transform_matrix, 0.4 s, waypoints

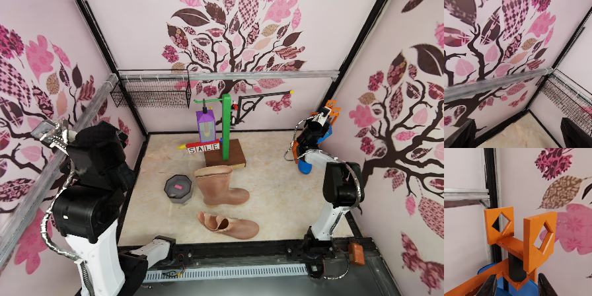R 511 -448 334, 64 -75 15, -76 -65 0, 37. L 173 406 584, 69 71 -11, 70 -62 37, 88. Camera -137 84 911, 64 -3 -77, -4 -100 0
right matrix: -0.104 -0.760 0.642 0.511 0.115 -0.650 -0.751 -0.448 0.988 -0.004 0.155 0.334; gripper: 0.037
left matrix: -0.193 0.695 0.693 0.173 0.332 -0.618 0.713 0.406 0.923 0.367 -0.112 0.584; gripper: 0.088

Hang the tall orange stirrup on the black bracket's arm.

right matrix: -0.101 -0.754 0.649 0.522 0.113 -0.657 -0.746 -0.461 0.988 -0.002 0.152 0.334; gripper: 0.038
left matrix: -0.191 0.697 0.692 0.172 0.328 -0.619 0.714 0.407 0.925 0.363 -0.110 0.584
